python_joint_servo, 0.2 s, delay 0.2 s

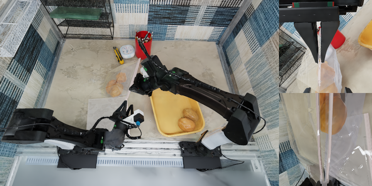R joints 48 90 73 -33 -20 68, 240 46 196, 14 68 -72, -17 -70 -69, 7. L joints -91 74 16 49 -77 37, 159 63 185, 97 -24 -5, -21 -68 -71, 33. Camera -108 20 832, 46 -1 -89, 1 -100 2
right.servo_j([0.834, 1.568, 1.270, -0.573, -0.348, 1.190])
right.gripper.move(0.007)
left.servo_j([-1.589, 1.286, 0.280, 0.852, -1.343, 0.640])
left.gripper.move(0.033)

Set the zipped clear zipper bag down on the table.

right.gripper.move(0.000)
left.servo_j([-1.584, 1.279, 0.282, 0.816, -1.395, 0.615])
left.gripper.move(0.034)
